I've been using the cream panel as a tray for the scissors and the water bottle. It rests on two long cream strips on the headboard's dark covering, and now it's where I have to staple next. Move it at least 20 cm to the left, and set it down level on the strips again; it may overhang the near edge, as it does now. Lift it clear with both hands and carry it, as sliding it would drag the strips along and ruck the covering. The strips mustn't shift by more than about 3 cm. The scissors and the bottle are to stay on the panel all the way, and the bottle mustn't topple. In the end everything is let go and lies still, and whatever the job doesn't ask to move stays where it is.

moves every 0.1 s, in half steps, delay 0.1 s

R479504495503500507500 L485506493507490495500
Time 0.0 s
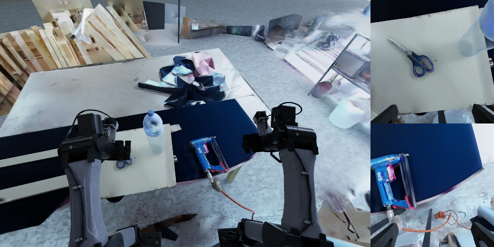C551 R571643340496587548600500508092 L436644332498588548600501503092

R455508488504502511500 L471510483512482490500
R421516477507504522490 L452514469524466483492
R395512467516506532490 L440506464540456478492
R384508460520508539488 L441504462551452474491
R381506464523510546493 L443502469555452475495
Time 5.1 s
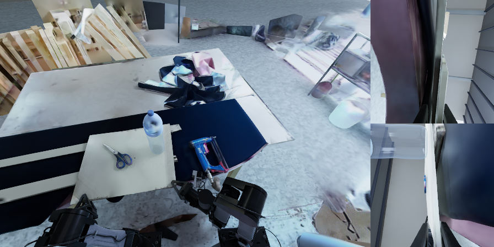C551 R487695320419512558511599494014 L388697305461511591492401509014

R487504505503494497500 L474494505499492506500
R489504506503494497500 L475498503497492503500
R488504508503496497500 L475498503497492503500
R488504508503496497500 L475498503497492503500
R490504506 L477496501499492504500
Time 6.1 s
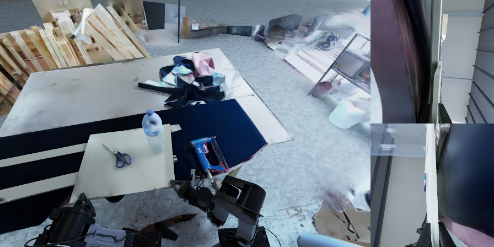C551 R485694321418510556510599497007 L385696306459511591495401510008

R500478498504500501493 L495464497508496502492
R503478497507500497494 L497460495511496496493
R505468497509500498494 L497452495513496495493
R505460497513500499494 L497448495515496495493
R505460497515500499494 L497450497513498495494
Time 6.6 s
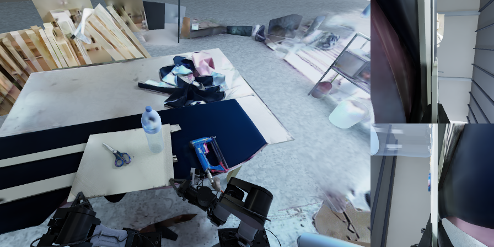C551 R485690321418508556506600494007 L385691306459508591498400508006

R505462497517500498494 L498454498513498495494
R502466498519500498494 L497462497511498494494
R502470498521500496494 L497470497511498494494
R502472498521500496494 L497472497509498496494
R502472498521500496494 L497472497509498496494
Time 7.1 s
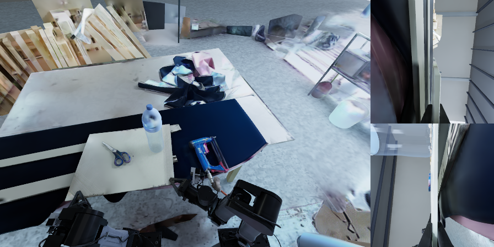C551 R485688321418508556505600493007 L385689306459507591498400506006

R502472498521500496494 L497472497509498496494
R502472498521500496494 L497474497509498496494
R502474498521500496494 L497476497510498494494
R502480498519500496494 L497482497510498494494
R500484498517500496494 L495488497508498493494
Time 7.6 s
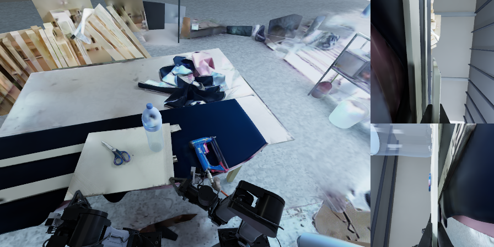C551 R485686321418506556504600495007 L385686306458505591498400504006

R500490498515500495494 L495494497506498493494
R502494500513500495494 L495498497503498495494
R503498503511502494494 L495500497503498495494
R502500500509500496494 L497502497
R502502500507500495494 L497504497
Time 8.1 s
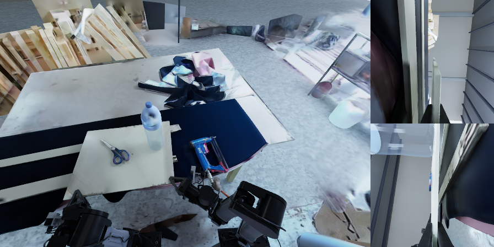C551 R485684321417504556504600500007 L385685306458503591498400502006

R502504500505500495494 L497506497
R502508498 L497508497
R500508498 L496508499
R502508500 L496508499
R502508500 L496508499
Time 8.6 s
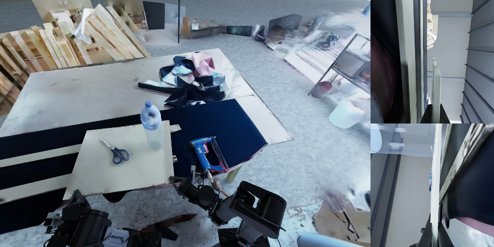C551 R485684321417503556505600502007 L385685306458502591498400502006

R498508500 L492508498
R494508499 L489506495
R486508497 L481504492
R478508497 L474502488
R468508497496500499493 L464502486498496498494
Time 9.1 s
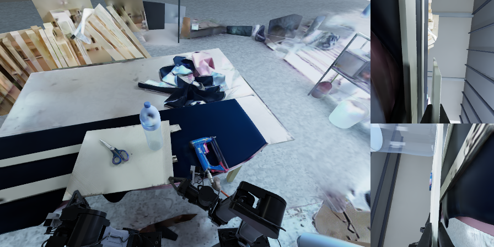C551 R484684320417503555506600504008 L384685305458503591497400502006

R464508498496500499493 L459502483
R456510496496498499493 L451504479498494498494
R448512495 L446508476498494498494
R440512493495498497493 L437510472498494498494
R434510492 L431508469498494498494
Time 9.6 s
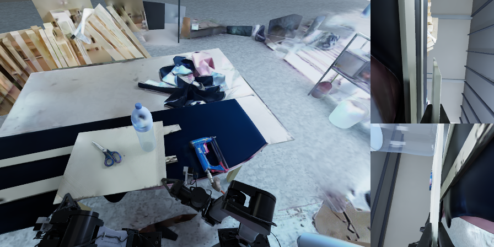C551 R474684318416502553505600504008 L374685301457502590497400501006

R428510491495498497493 L426506465498492498494
R424514492494498499493 L422506465498492498494
R422514491494498499493 L420508464498492498494
R422516491495498497493 L420510464497492497494
R424516492493498496493 L424512465497492497494
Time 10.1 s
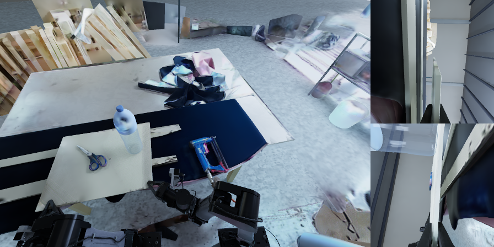C551 R458683314414502550505600506008 L359684294453501588497400500006

R426516492493498496493 L426510465497492497494
R428518491493498496493 L427514468497492497494
R432520491493498496493 L431516471497494497494
R438522493493498496493 L436518474497494497494
R444526494493498496493 L442518475497494497494
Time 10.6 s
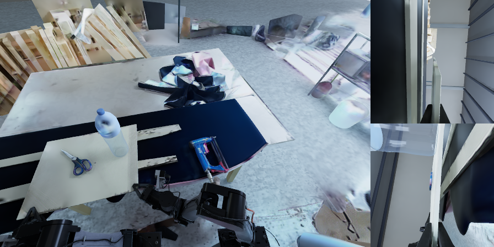C551 R444684311412502547505600506008 L345685288450502587497400500006

R450528495493498496493 L450522477497494497494
R456532496493498496493 L455524480497494497494
R464536498493500496493 L463528484497494497494
R469538499492500498493 L468528487497496497494
R476540499493500496493 L473530490
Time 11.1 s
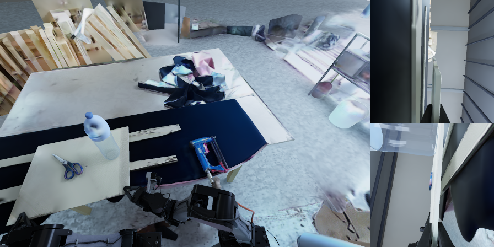C551 R435686310411502545505600506008 L337688284448502586496400500006

R482542500493500496493 L479532493
R489544502493500496493 L486532497
R493546503493500496493 L490530498
R495544503493500496493 L492526498
R497544503493502496493 L494524499496496501494
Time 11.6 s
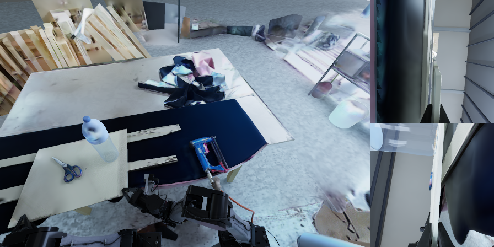C551 R433691309411504545507600506008 L336694283448503586494400500006

R497544503493502494505 L494520499495496503506
R497544503493502494500 L494520499495498503500
R497540503493500494500 L494514499495496503500
R497538503491500496507 L494516499495496505508
R497538503488502497500 L494518499495496505500
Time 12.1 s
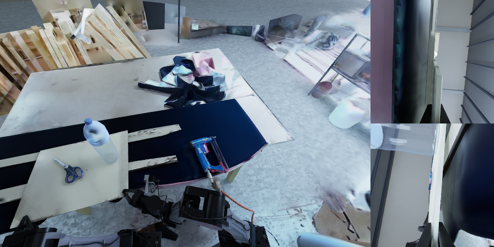C551 R433693309411504545509599509009 L335696283449504586493400500007

R497538505486502497508 L496518499495496505509
R499532506484502500500 L496518499492496508500
R499528506481502502509 L496516499492496508514
R499526506479504504500 L496514499492496510500
R499522506476504505514 L503516503489500514496
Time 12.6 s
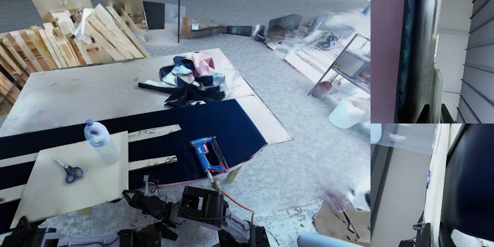C551 R433695309410505544512598514011 L333695281445503583488401496021

R499520506474504507500 L515518514486506515490
R499514506472504508500 L519514516486508515504
R499510506469504510500 L517504516486508517508
R499510506467504509500 L517504516486508517500
R499510506467504511500 L517504516486508517500
